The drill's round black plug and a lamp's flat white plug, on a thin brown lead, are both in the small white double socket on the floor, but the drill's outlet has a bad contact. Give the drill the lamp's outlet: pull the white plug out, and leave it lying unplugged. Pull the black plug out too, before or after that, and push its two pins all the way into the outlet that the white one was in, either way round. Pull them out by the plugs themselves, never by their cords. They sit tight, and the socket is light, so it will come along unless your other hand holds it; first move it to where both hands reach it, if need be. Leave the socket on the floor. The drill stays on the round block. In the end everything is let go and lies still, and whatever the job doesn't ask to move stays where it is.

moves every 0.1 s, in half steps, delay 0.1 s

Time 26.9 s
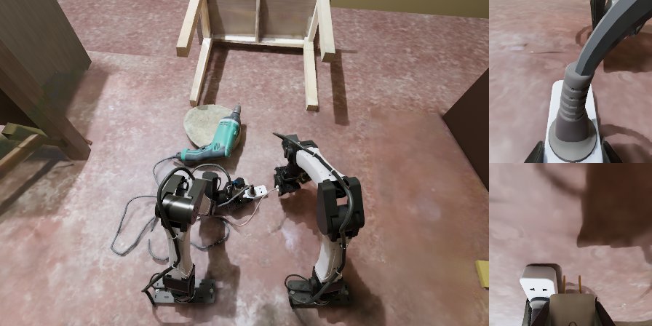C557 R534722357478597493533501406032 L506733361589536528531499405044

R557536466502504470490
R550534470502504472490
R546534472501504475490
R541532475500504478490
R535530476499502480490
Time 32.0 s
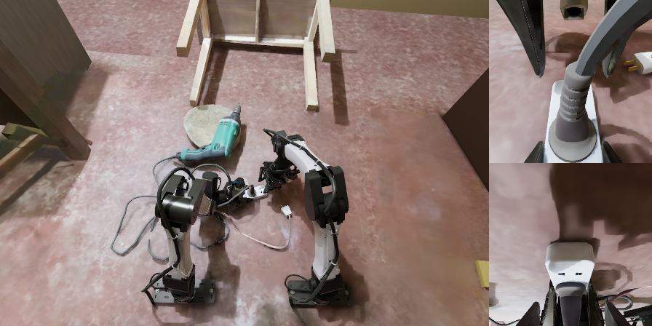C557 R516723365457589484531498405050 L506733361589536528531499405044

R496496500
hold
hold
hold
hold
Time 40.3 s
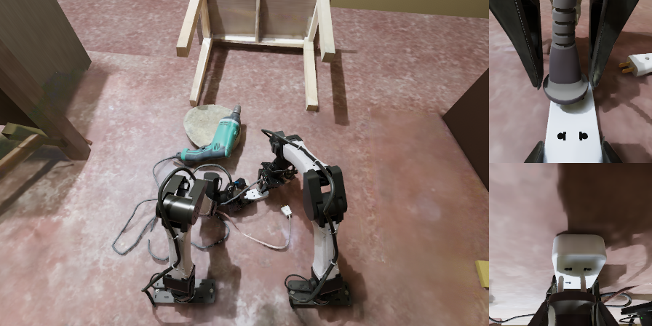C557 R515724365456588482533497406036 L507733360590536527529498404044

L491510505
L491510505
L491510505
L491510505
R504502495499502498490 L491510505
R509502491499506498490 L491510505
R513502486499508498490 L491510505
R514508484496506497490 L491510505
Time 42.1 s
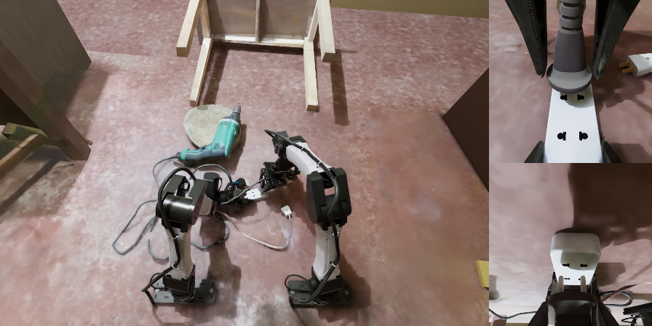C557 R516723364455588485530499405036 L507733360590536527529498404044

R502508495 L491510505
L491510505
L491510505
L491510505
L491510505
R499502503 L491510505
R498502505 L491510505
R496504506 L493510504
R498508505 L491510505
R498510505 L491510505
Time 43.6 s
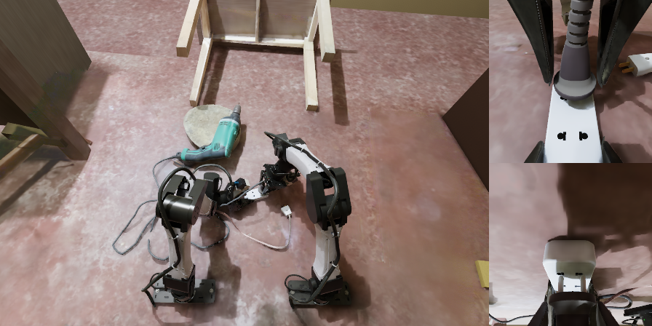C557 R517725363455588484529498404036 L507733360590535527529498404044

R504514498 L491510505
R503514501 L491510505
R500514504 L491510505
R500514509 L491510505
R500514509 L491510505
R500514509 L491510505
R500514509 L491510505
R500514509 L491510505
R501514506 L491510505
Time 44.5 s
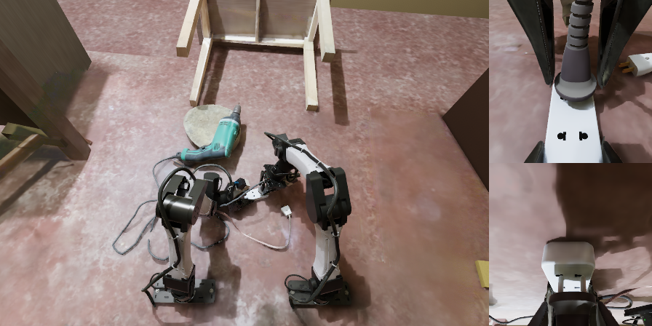C557 R517726364456588484529497404036 L507733360590535527529498404044

R502508504 L491510505
R502504504 L491510505
R504502503 L491510505
R504502503 L491510505
R504502503 L491510505
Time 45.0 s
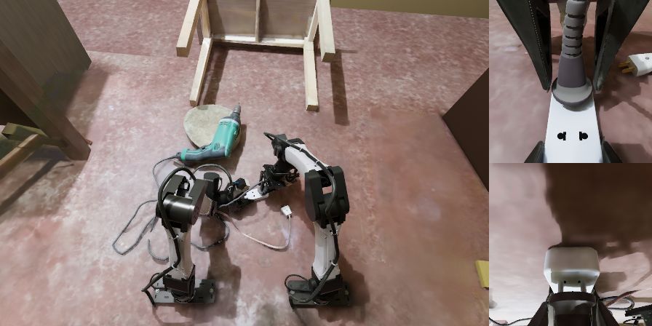C557 R516726364455588483529496404036 L507733360590535527529498404044

R504502503 L491510505
R504502503 L491510505
R504502503 L491510505
L491510505
L491510505
L491510505
L491510505
R500512500 L491510505
R497522499501500502490 L491510505
R512548489496498493490 L491510505
R526572480491498482490 L491510505
R530580476487498480490 L491510505
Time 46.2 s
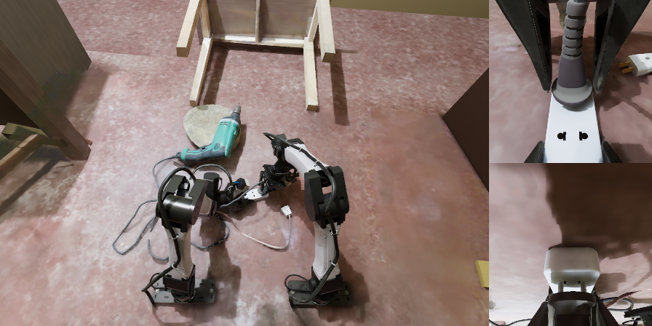C557 R516728364456588483531497405036 L507733360590535527529498404044

R545592466484500472490 L491510505
R560614454478500462490 L491510505
R563622452477498460490 L491510505
R563616452477498460490 L491510505
R500500500500500500490 L491510505
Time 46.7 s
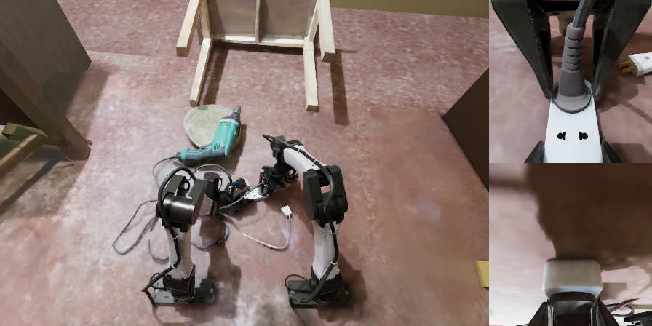C557 R516729364457589483530496405036 L507733360590535527529498404044

R500500500 L491510505
R502504499 L491510505
R502504499 L491510505
R502504499499500498516 L491510505
R502504499499500498516 L491510505
R502504499499500498514 L491510505
R495496498 L491510505
R490492498499500507500 L491510505
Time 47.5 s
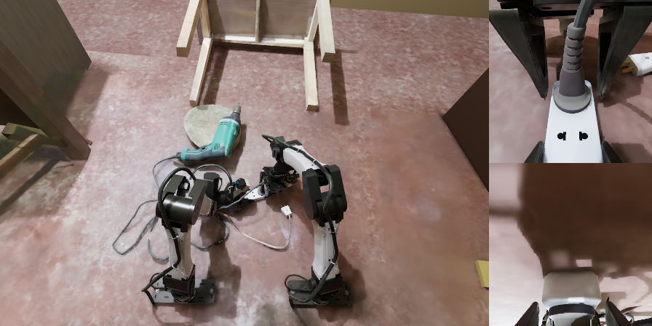C557 R518731364461590483531495405051 L507733360590535527529498404044

R490492498499500507500 L491510505
R509472504499500507500 L496504502498498501490
R528454511499500507500 L500498500500500500490
R547442517 L498498501502500499516
R552440518 L496496505502498499516
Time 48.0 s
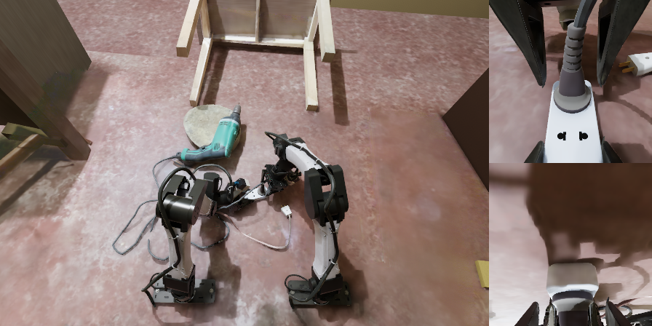C557 R521727365459589482529494405051 L507733360590535527529498404044

R551440517504496503500 L495498503500498500514
R549440518505496504500 L498486510
R552442518504494503500 L486462512507508496500
R554446517504494503500 L472436516509516495500
R535470511503494501500 L461420538512518496500
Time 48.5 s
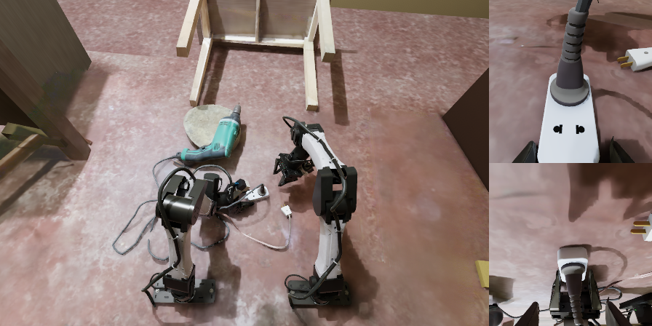C557 R533713370457589484528496404051 L506734358589540522527491404058

R517492503503494501500 L456410567524516494500
R504504495 L469414572537512493500
R501506493 L474398576542512494500
R500506491 L475390569536514495500
R501504493 L472366568538514501500
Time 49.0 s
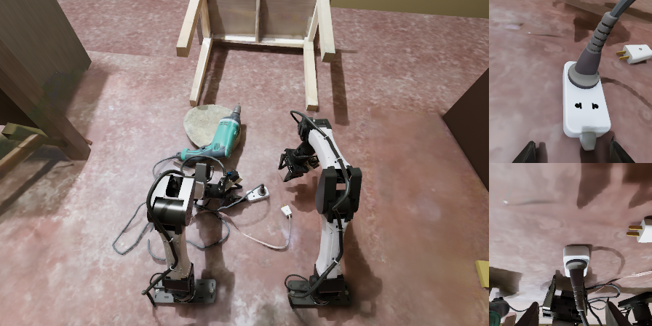C557 R536711371457589485529498404051 L499731362588545514524481405058

R501504493 L474346563543514505500
R501504493 L486364552547512501500
R501502497 L491386554553508498500
L486392543541506501500
L479386538532506506500
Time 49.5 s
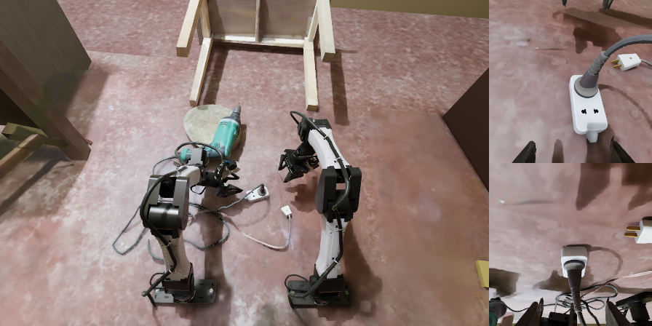C557 R536712371457589484530497405051 L495720365587549509520483403058

L479370547537506506500
L483382551544506502500
L485392546543504501500
L486400539537504502500
L485398537534504501500
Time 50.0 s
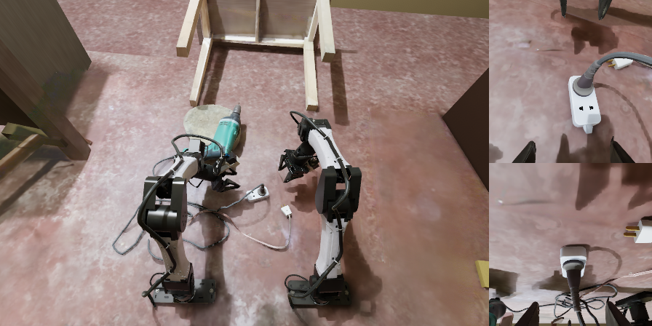C557 R536712371457589484530497405051 L493712366583555506518484403058

L487398540538504499500
L488402538538502499500
L489404535535502498500
L489404535535502498500
L490402537537502497500
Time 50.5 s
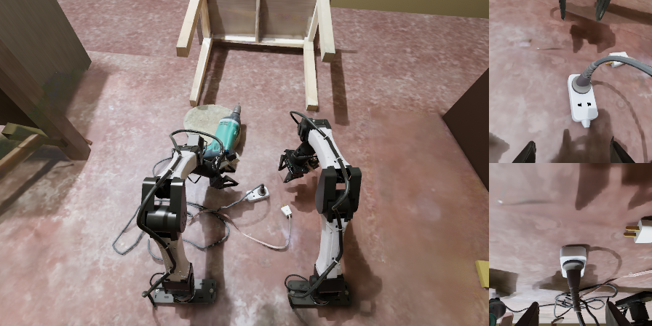C557 R536712371457589484530497405051 L492708366581559505517484403058

L490408534536502495500
L491414531536502495500
L491416531535502493500
L493418530533502494500
L494418532534502492500
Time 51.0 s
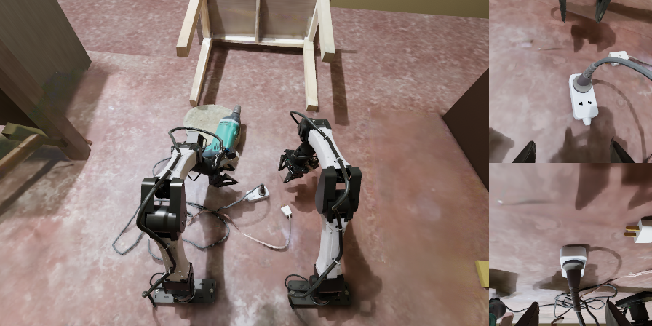C557 R536712371457589484530497405051 L491706367580560505517486402058

L496420531534500492500
L497432524528500493500
L501452515519502493500
L504478507508502494500
L503496501
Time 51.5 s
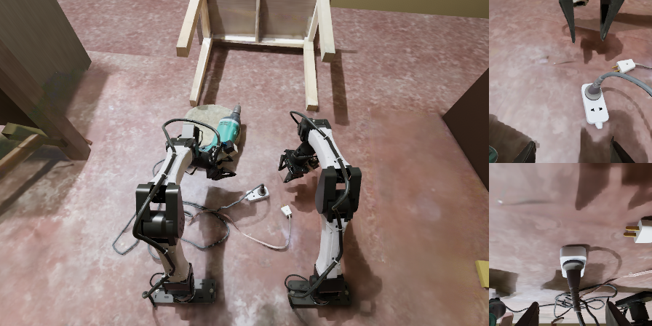C557 R536712371457589484530497405051 L490697370581558513516499401058

hold
hold
L500504500
L500504500
L500504500
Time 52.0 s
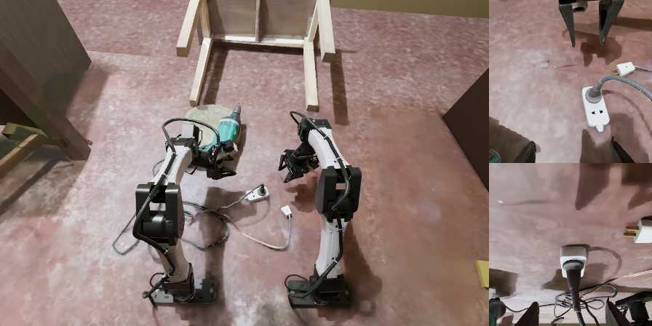C557 R536712371457589484530497405051 L490696371582556513516499401058

L500504500
L500504500
L500504500
L499504498
L500504500
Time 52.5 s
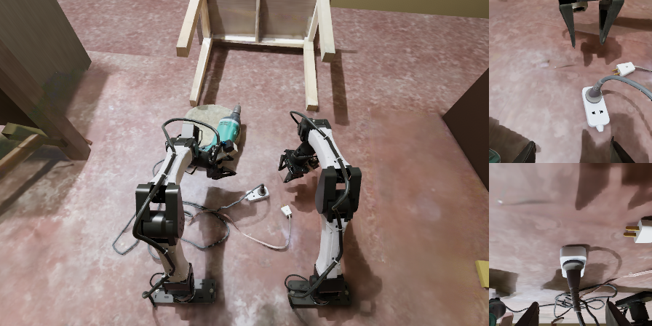C557 R536712371457589484530497405051 L490696371582556513516499401058

L500504500
L500504500
L500504500
L500504500
L500504500
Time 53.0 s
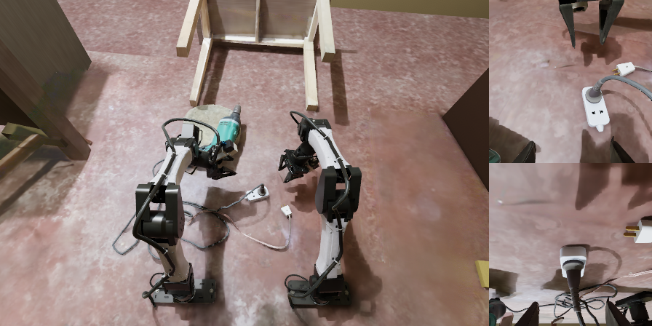C557 R536712371457589484530497405051 L490696371582556513516499401058

L500504500
L499504498
L499504498
L499504498
done
